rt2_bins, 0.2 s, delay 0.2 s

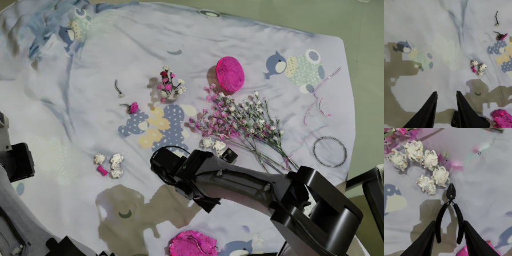R 196 -21 42, 18 -18 -97, -73 -68 -1, 52. L 239 383 202, 34 9 -94, 25 -97 0, 36. Camera -27 33 886, 43 -3 -90, -8 -100 0

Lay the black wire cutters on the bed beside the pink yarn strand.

0 150 87 134 128 128 137 123 128 128 128 128 128 128 153
